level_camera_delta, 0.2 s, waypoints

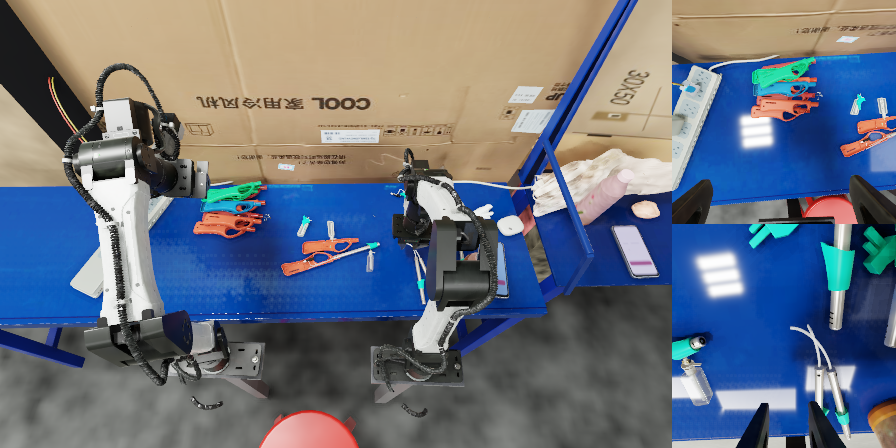R 199 891 431, -1 100 -10, 100 0 -6, 26. L -290 639 442, 3 88 47, 100 -2 -3, 94. Camera 951, 2 88 48, 100 -2 0

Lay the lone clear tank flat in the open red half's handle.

R469499495500500500499
